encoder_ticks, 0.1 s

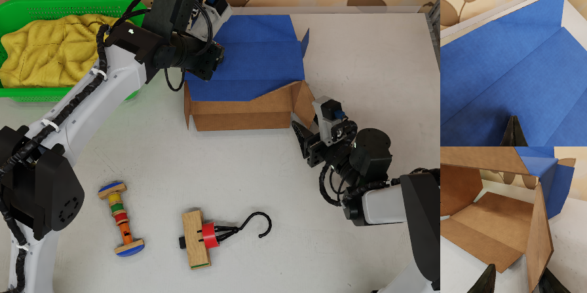R joints 5 104 26 60 -25 -7, 402 -203 69, 83 49 -29, 50 -86 -2, 46. L joints -28 130 121 -41 18 1, 498 -20 159, 39 -56 -73, -64 -74 22, 0. Camera 14 -27 834, 40 1 -92, 0 -100 -1
2101,3235,2342,2735,1767,1966,46,1729,3526,3426,1584,2254,2063,0

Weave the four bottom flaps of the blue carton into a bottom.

2101,3236,2341,2737,1765,1957,46,1730,3541,3416,1549,2245,2067,0
